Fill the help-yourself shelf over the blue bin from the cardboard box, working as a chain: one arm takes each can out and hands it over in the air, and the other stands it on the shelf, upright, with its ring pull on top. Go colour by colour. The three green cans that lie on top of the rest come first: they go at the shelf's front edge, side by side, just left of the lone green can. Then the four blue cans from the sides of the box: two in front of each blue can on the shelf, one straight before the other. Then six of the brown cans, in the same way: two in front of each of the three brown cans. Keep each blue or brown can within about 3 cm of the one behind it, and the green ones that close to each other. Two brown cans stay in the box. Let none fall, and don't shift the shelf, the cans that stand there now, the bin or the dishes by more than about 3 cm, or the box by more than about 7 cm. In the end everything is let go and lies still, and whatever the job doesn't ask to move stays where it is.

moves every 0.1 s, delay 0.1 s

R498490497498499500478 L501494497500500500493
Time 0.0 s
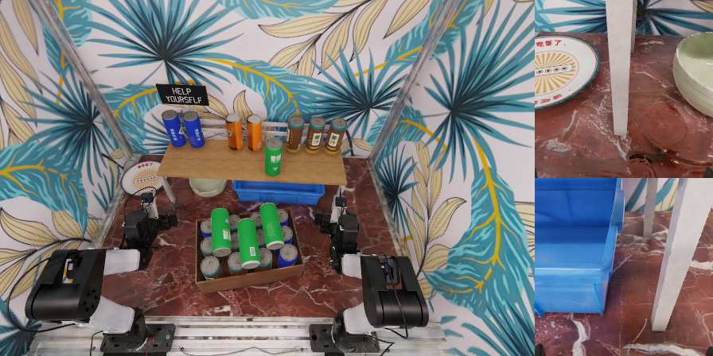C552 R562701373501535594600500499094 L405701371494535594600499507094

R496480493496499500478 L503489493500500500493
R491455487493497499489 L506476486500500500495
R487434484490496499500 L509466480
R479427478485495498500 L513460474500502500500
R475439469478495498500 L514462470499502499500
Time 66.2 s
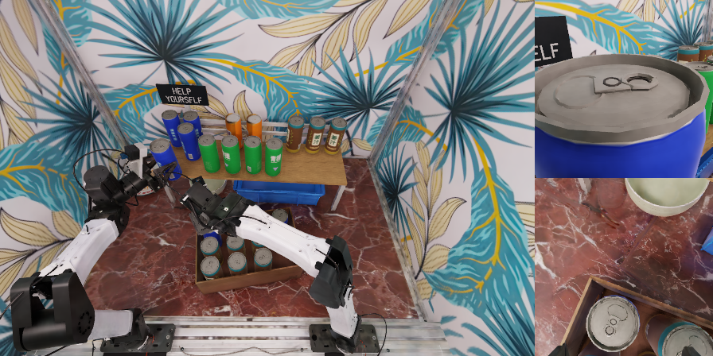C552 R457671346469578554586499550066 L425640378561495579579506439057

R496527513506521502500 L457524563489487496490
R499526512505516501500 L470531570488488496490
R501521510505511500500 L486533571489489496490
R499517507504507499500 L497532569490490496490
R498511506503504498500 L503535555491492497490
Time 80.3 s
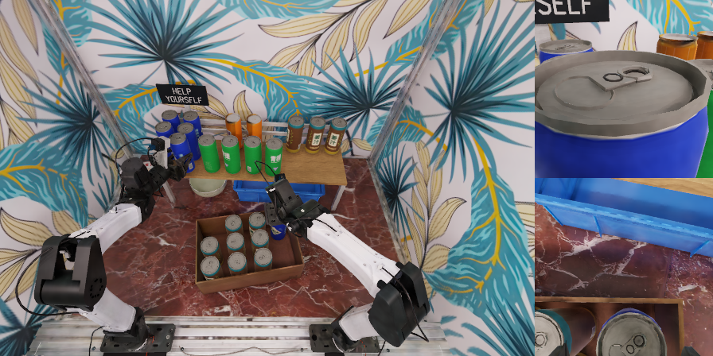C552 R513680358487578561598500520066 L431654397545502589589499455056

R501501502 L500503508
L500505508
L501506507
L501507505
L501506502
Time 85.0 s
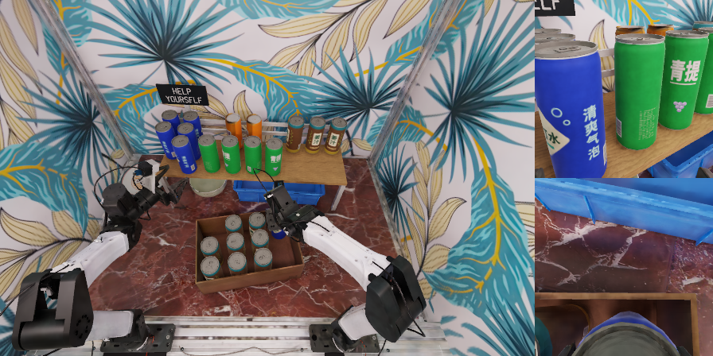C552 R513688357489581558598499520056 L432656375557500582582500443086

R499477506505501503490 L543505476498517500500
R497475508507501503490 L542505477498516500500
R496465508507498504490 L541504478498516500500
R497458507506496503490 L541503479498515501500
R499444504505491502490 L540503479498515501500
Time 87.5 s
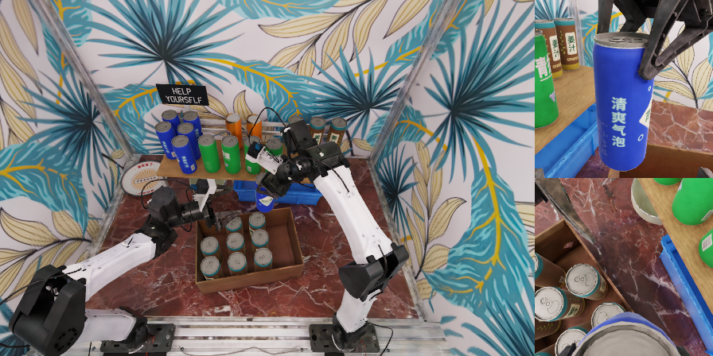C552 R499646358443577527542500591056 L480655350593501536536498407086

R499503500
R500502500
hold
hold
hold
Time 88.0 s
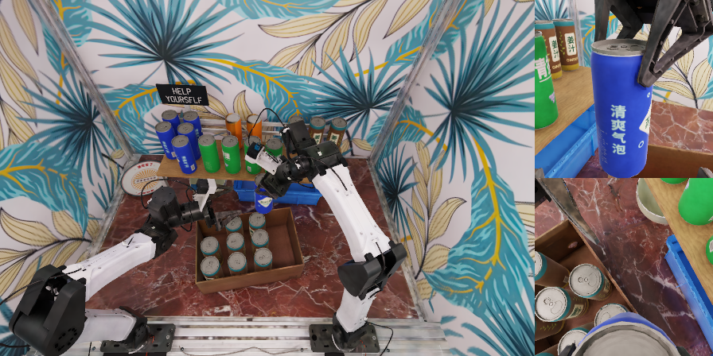C552 R498647358442578525541502591056 L480655350593501536536499407086

L510503504
L521505508
L537506514
L546504520
L544498522503496499500
L537494522504495498500
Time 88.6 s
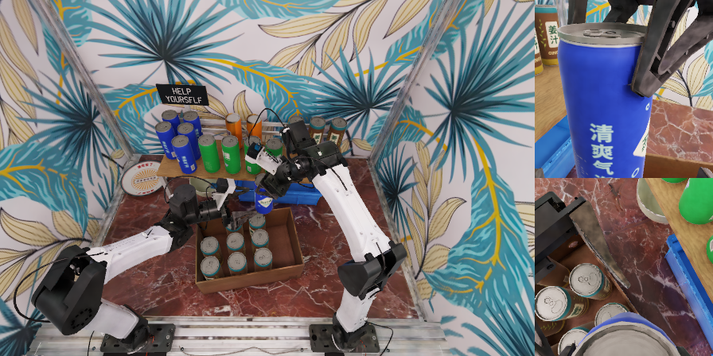C552 R498647358442578524541502591056 L494660353595505532532496405086

L524491519504495498500
L515491515504495498500
L506493510503496498460
L501495507503496499460
L499495505502497499476
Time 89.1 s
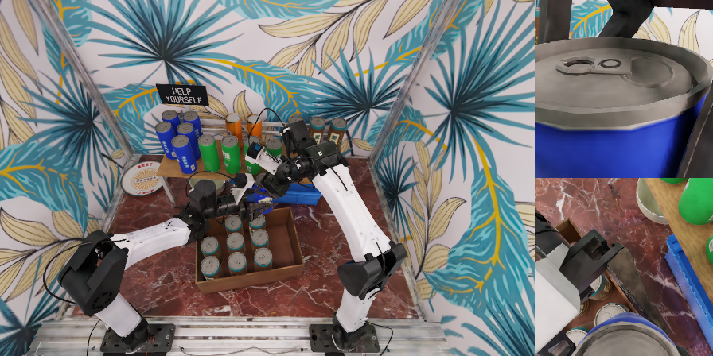C552 R498647358442578524541502591056 L503659358594504534534497406062

L500495503503498499489
L500495503503498499489
L500495503503498499489
L500495502502499499490
L500495502
L500495502
L500496501
R499500501501501500519 L499496501
R499500501501501500519 L499496501
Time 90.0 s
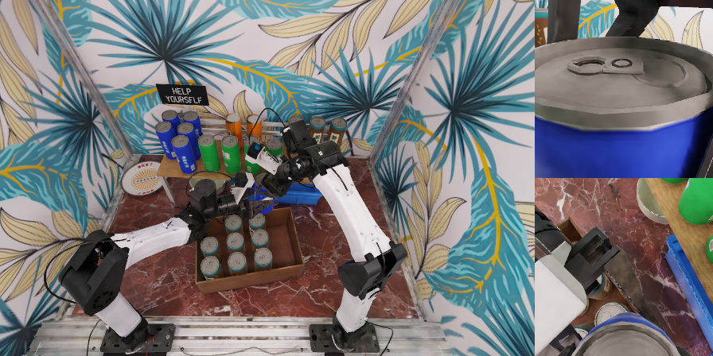C552 R498647358442577525541502591060 L503659359594504535535498406056

R500501500500501500514 L500496500
R503504496 L499491499502500497490
R504506495497501498500 L499488497503501497490
R503506494497500498500 L499488497503501497490
R504506495497500498500 L499488497503501497490
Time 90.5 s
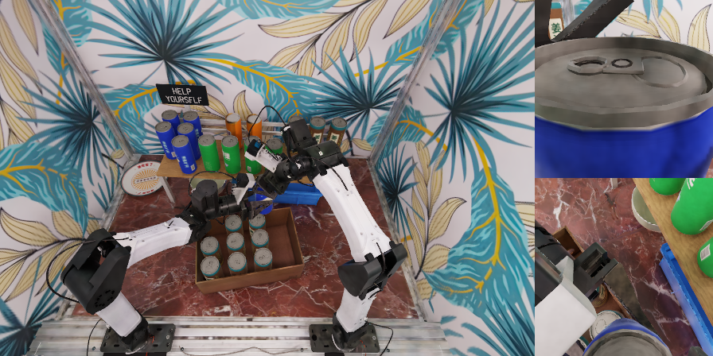C552 R497645360440576527542500591074 L503661360593506537537497407056

R504507495497500497500 L499489497503501497490
R510503492497500498500 L499490497503501497490
R516499490498500498500 L499492497
R531490484501501500500 L499494497
R544483480503503502500 L499497498
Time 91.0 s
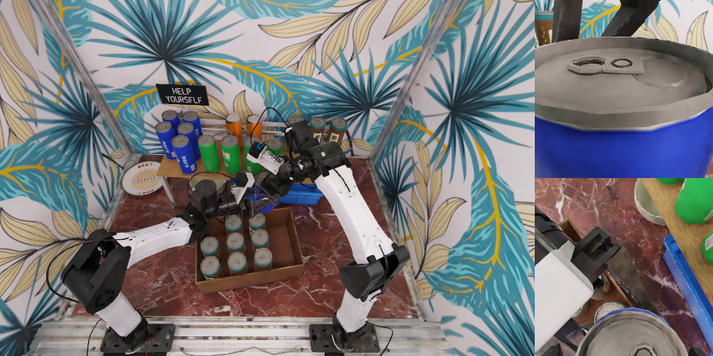C552 R500646358442577526543501590074 L503659360593503536536499407056

R546489480509508508512 L487497501499498500490
R539496483514512513512 L475495505499495500490
R530504489518514516506 L450493510499490500490
R523497503524517519500 L431492518499485500490
R521493512526519521500 L418494522497482501490
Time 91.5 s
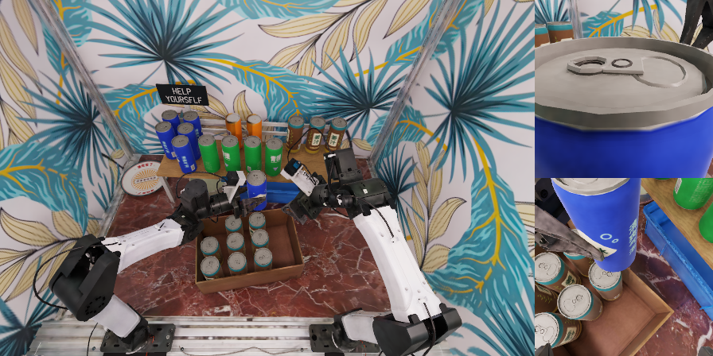C552 R521648346442570543558497582085 L494655360591500541541501409056

R522491515527519521500 L417496523496482501490
R525487515528520521500 L419500521494483502490
R527485513528520520500 L420506520493484502490
R528484511528521520500 L421510520491485502490
R530483510528522520500 L421511520490485501490
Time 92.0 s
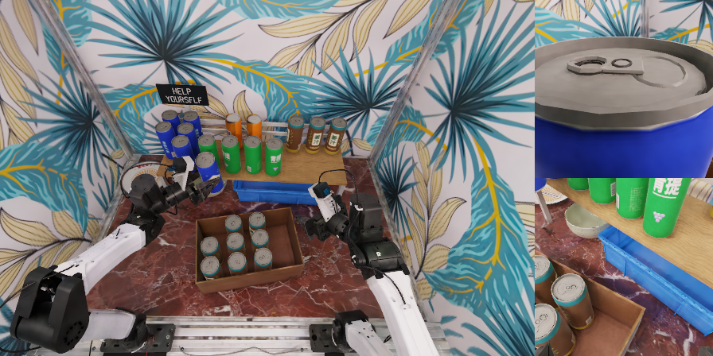C552 R532654344446543573578494562085 L458645369577495564564504423056

R532483509527522519500 L421511521490485500490
R533482507526522518500 L421508521491485500490
R528477507523518515500 L423505527492484499490
R523478507519514512500 L425501534493483499490
R515477507515510508500 L444506549494484498490
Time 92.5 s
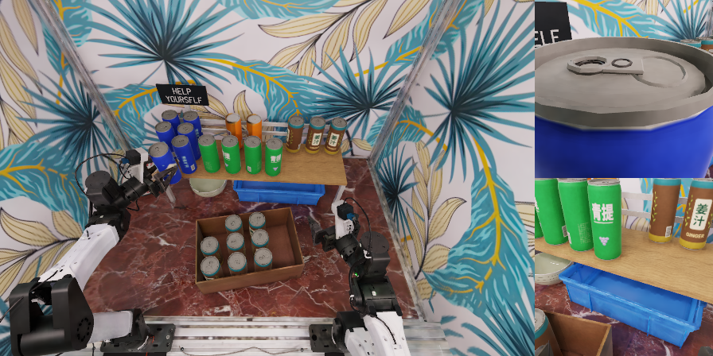C552 R543656343461513591592499540085 L424643376559497581581503441056

R510479506511506505500 L459518561492484497490
R506482505509504502500 L480532557491488497490
R504485505507503501500 L491535548493491498490
R504488504506502501500 L497530536496494499490
R503489504505502501500 L499522531499495499490
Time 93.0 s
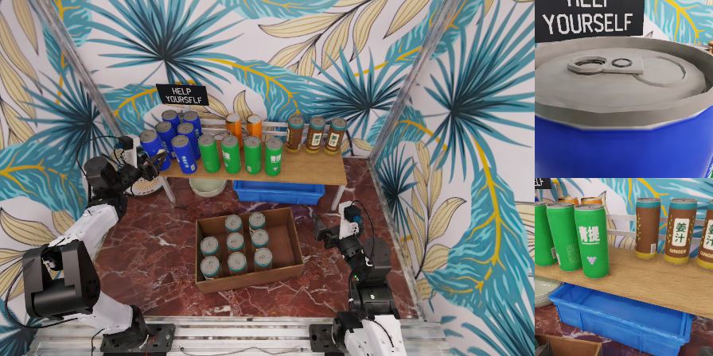C552 R545653343465504594594501535085 L413650393547502588588498453056

R502492504504501500500 L497511523501496500490
R502495503 L495504516501496500490
R501499503 L494500511501497500490
L495499510
L495501510
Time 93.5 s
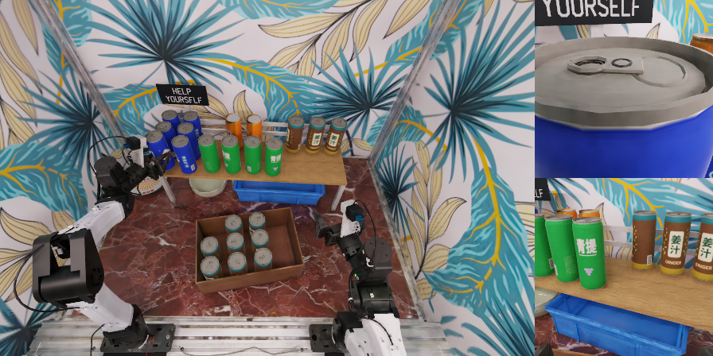C552 R546650344466500594594500534085 L414653398546501589589499454056

L495503510
L496505508
L497507505
L498506503
L499503501
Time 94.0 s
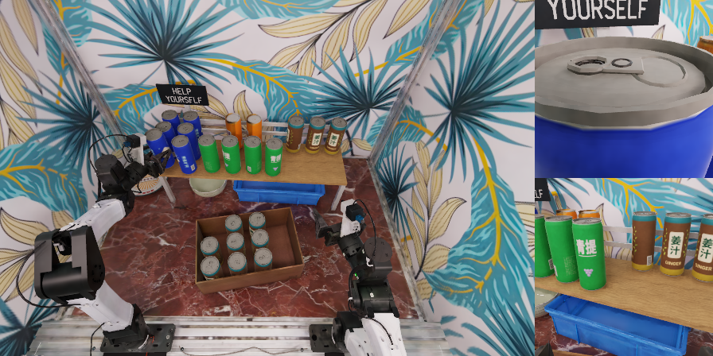C552 R546650344466500594594500534085 L413654400545501589589499455056

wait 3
L501509502
L503518504
L502525504
L503530502
L502523498
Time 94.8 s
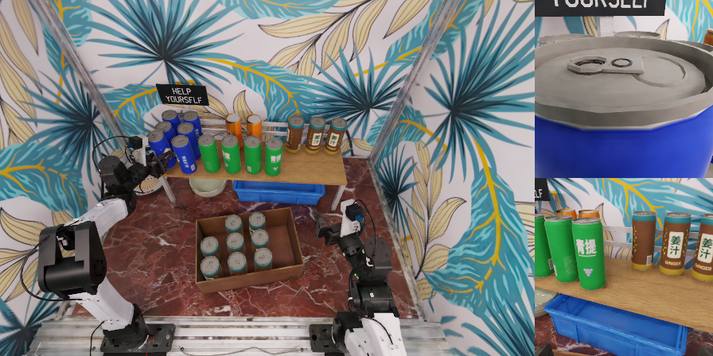C552 R546650344466500594594500534085 L412658402544501590590499456056

L502516496
L502508496
L502510496
L502511496
L502512496
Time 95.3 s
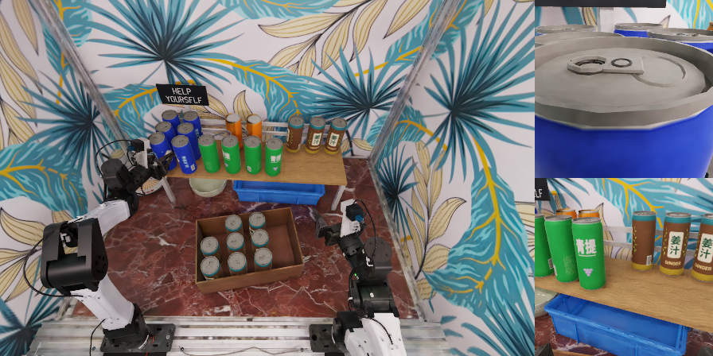C552 R546650344466500594594500534085 L412660402544500590590499456056

L502511497498500500514
L502509498497500500514
L502509498496500500511
L501514499494500499500
L500514499494500499500
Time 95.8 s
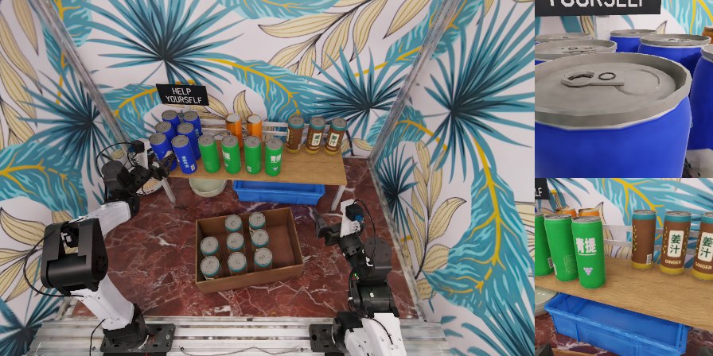C552 R546651344466501594594500534085 L413659401545497589589501455069

L500513499494500499500
L499510500495500499500
L500507500496500500500
L494504489
L489501479
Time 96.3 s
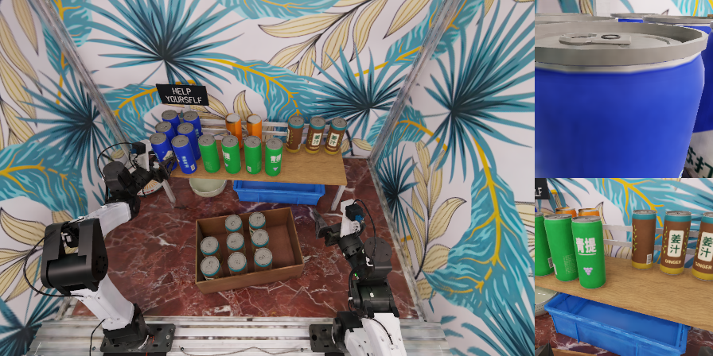C552 R546651344466501594594500534085 L413663401545502589590498455069

L481497462500499500500
L475490452501499501500
L493487440495495502500
L515488434489492503500
L542494435484490504500
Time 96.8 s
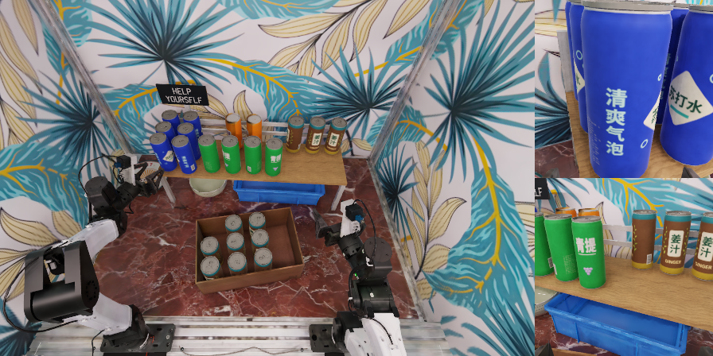C552 R546651344466501594594500534085 L407662384539507592592495462069

L552504442480488504500
L552521449476484504500
L546533453472480504500
L541537454471477505500
L537531454472474506500
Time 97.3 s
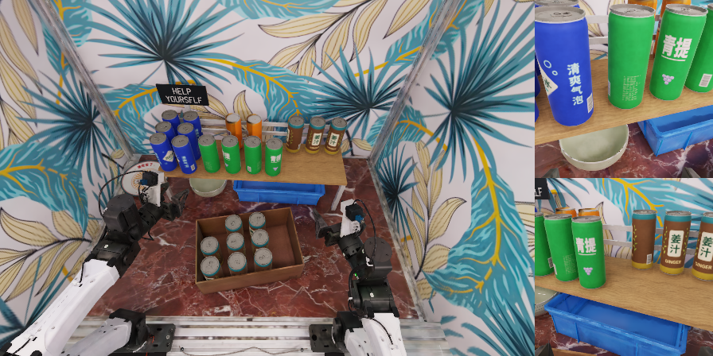C552 R546651344466501594594500534085 L440659356535528590594492466069

L533518455476472507500
L531507456480470506500
L530507457481469507500
L530510456482468507500
L529511455483469508500
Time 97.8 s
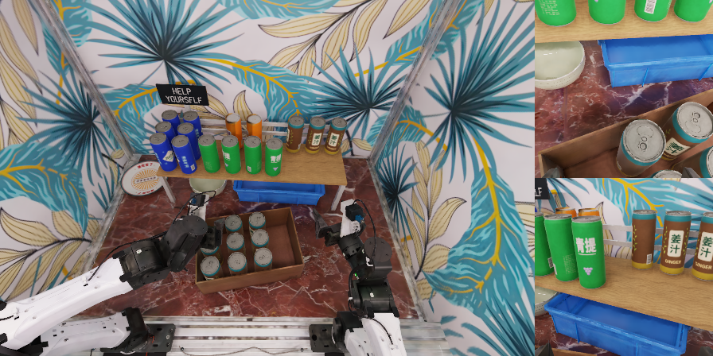C552 R546651344466501594594500534085 L465663337520554582598491482069

L528511454484470508500
L515520464486473508500
L502529473488476508500
L486534485491481508500
L484534493493486507500
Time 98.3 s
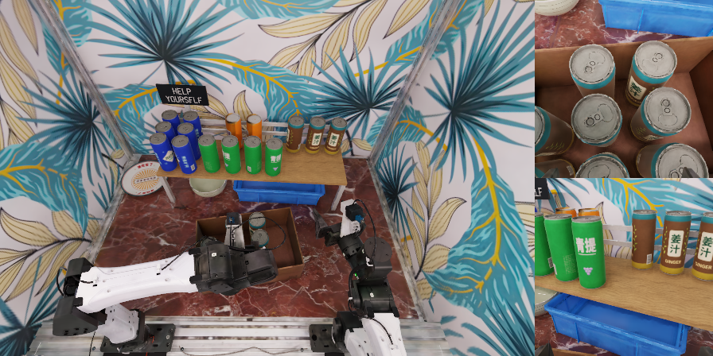C552 R546651344466501594594500534085 L483670321498571571600494508069

L488522496496491505500
L490517498497495506500
L492512499498497506500
L491510500498498507500
L491510500498498507500
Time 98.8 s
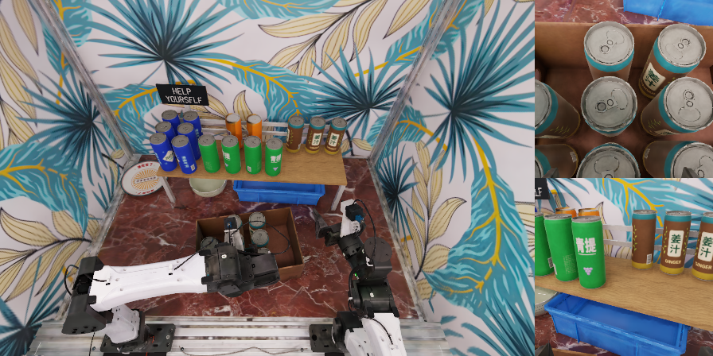C552 R546651344466501594594500534085 L482674320493573568598494517069

L492509500498498507500
L493508499499499507500
L494505499499499505500
L495501500
L497500500
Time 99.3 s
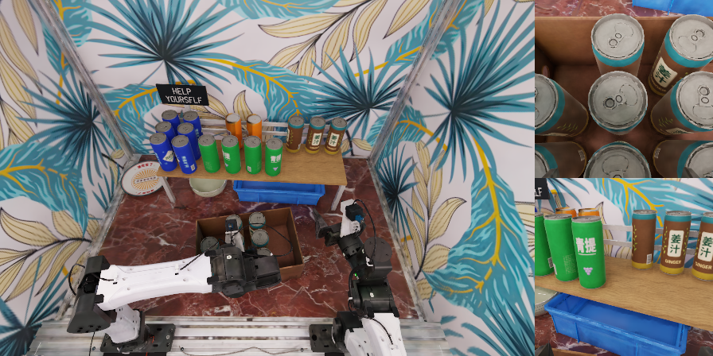C552 R546651344466501594594500534085 L481677319488574566598499518069

hold
hold
hold
hold
L500509501
L500518501
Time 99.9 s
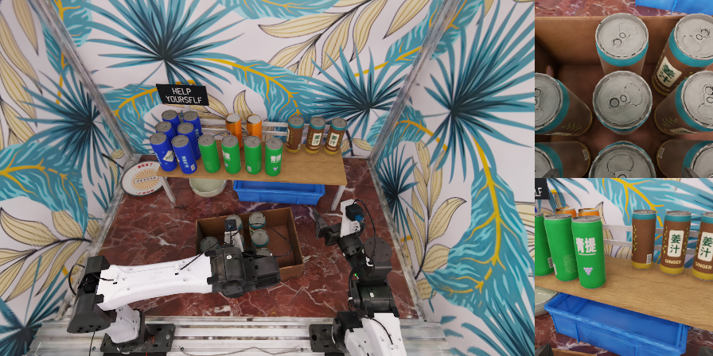C552 R546651344466501594594500534085 L480677319487574566598501518069

L501524501
L505522502501500497500
L508519502502500495500
L509518503502500495500
L509518503502500495500
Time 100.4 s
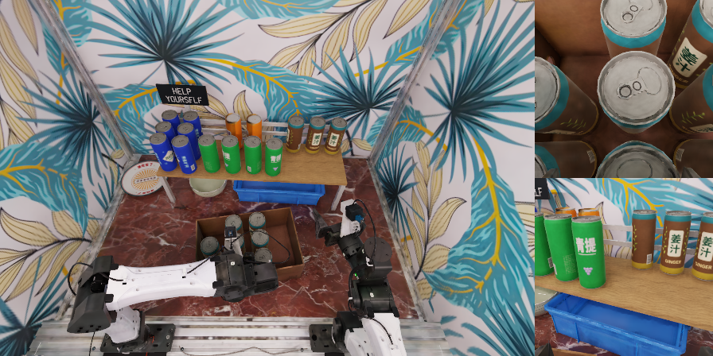C552 R546651344466501594594500534085 L478686319485574566598503518069

L505522500
L502525497497501499500
L500528494494502502500
L497526492492502504500
L495525490491502506500
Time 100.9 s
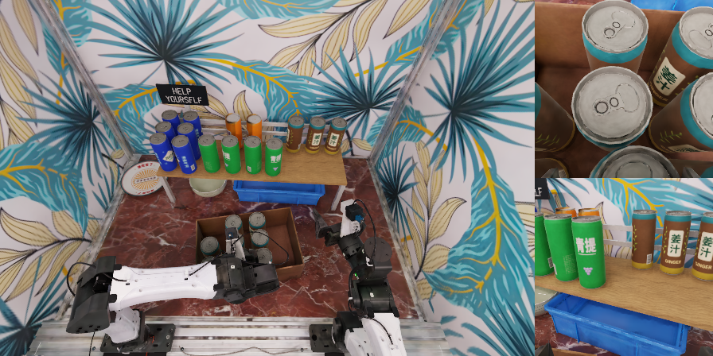C552 R546651344466501594594500534085 L481687322490568573598493520069

L493525489490503507500
L492524488489503507500
L492524488489503508500
L491524488489503508500
L491524488489503508475
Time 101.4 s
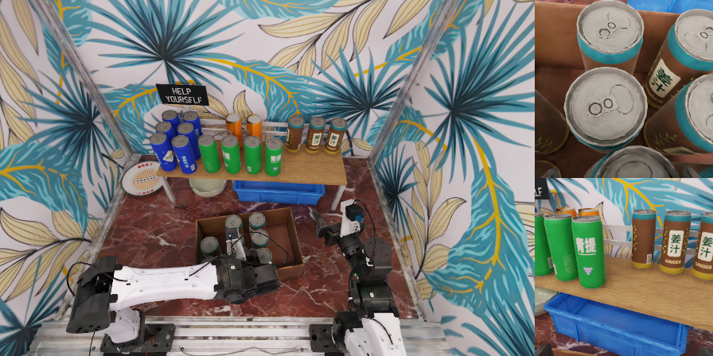C552 R546651344466501594594500534085 L482688323491567574598491520069

L491524488489503508475
L489524487488503509486
L488525486487503510500
L488525486487503510500
L488525486487503510500
L488525486487503510500
L488525486487503510500
L488503486487503510500
L488480486487503510500
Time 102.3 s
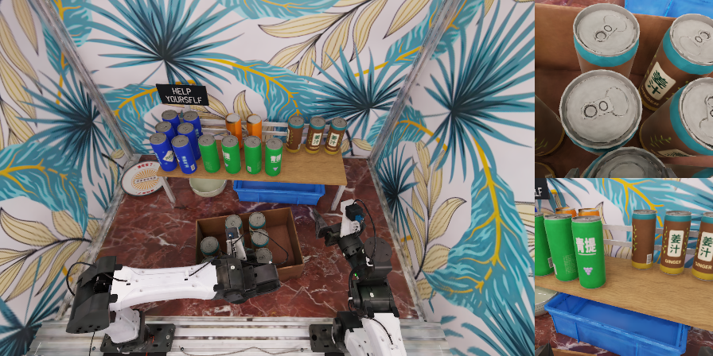C552 R546651344466501594594500534085 L483687323492567574597490520046

L489481486488503510500
L494486491493503506500
L495496495496502505500
L497499496497502503500
L500498498498502502500
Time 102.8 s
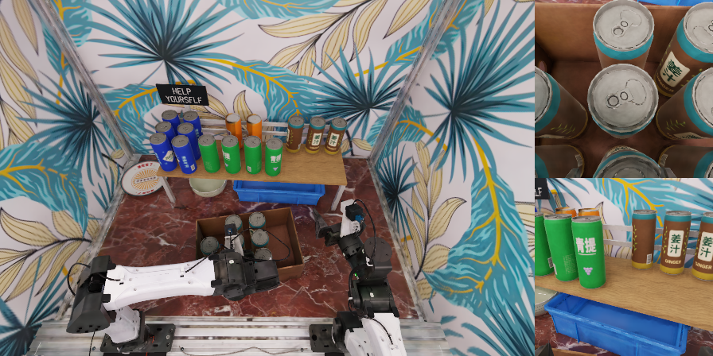C552 R546651344466501594594500534085 L480683320487573567598499520045

L502498498
R494500501500497501500 L503486499499505500500
R488500502500493500500 L504474500500508499500
R475500504500485500500 L504453500500516499500
R464498505501478501500 L502435500501522498500
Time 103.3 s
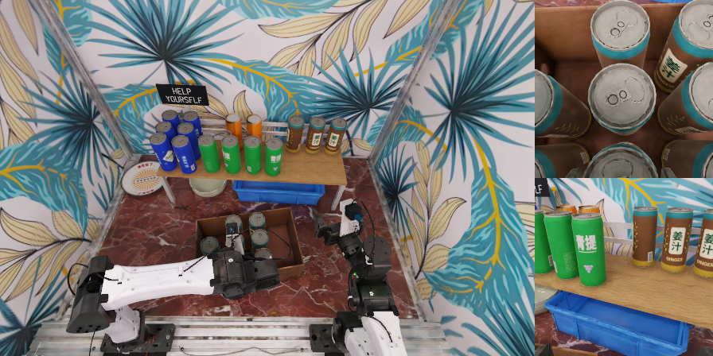C552 R544653346463503593593501537085 L481679320490574566599502513045

R452494504503471501500 L500427500501529497500
R446490503505467501500 L498430500501533498500
R443484501506465502500 L498442501501536501500
R443479500508464502500 L503450502501538502500
R442472499510464503500 L503461517501541501500
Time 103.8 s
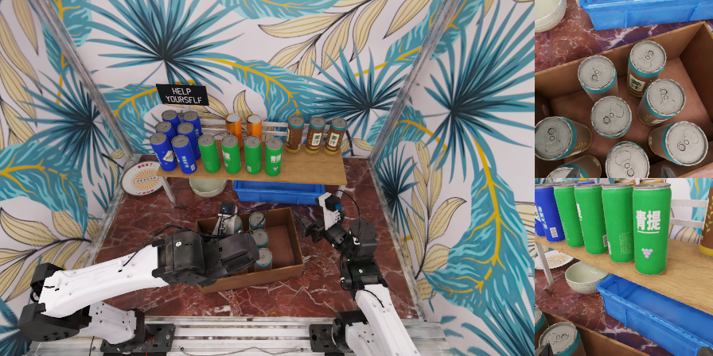C552 R529660350436509576577506564085 L479656320513574566598500481045

R443470498511464504500 L503468531501543499500
R438472497511465504500 L501476551502545497500
R435475496511467504500 L505480561503549494500
R436479495510474503500 L511481566505552492500
R442483495509482503500 L516482567506554490500
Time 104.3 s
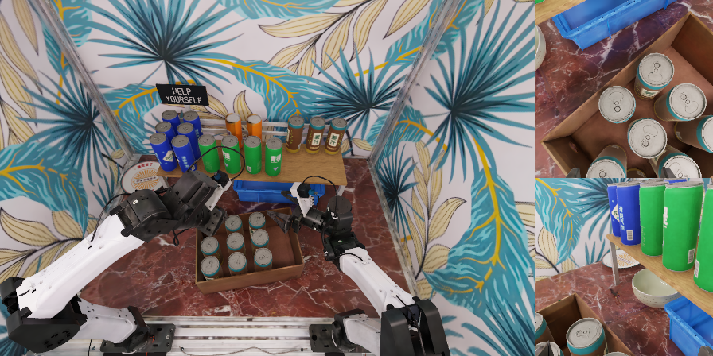C552 R503660352409506541541507591085 L468651342534581548581501441045

R456483496508490503500 L521483552508549490500
R467484499507495503500 L519483536508542490500
R482484502506499503500 L518482511508530491500
R491484504506501502500 L517480499507521492500
R496484504505501502500 L514482495506513493500
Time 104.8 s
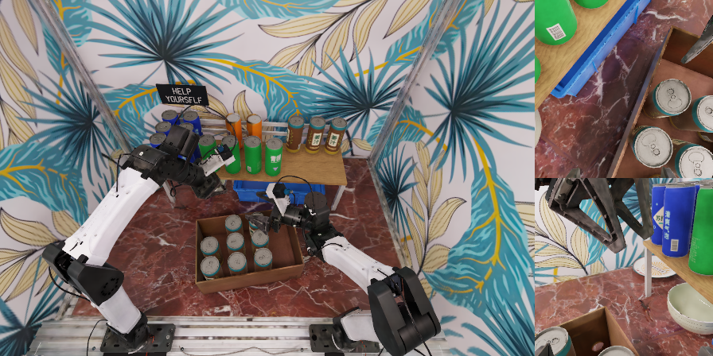C552 R490660350405504531532505595085 L469652359553579531554497416045

R496484503505500502500 L511483499506508493500
R496484502504500502500 L510486502506505494500
R496485502504500502500 L510487503505504494500
R497488501503500502500 L509488504505503495500
R498494500 L506489504505501496500
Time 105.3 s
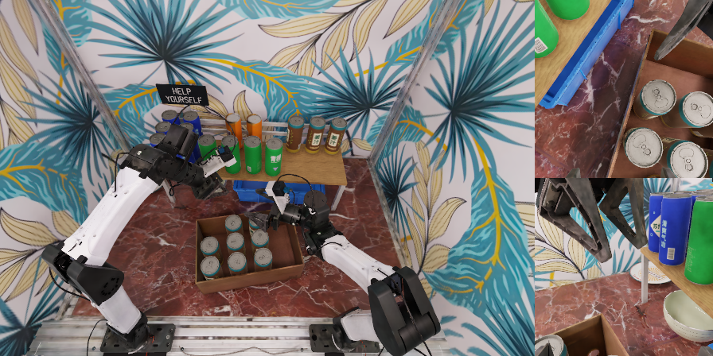C552 R490657350405502532532503595085 L470650357557577528547497412045

R499498500 L504491504504500497500
L502494503503500498500
L501496501
L500497499
L499498499
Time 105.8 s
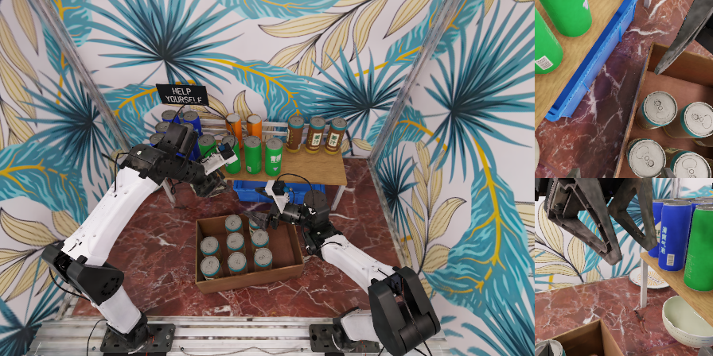C552 R490656350405501532532501595085 L472648359560574530546499411045

L499499498
L499499498
L499499498
L499499498
L499499498
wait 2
L499502500
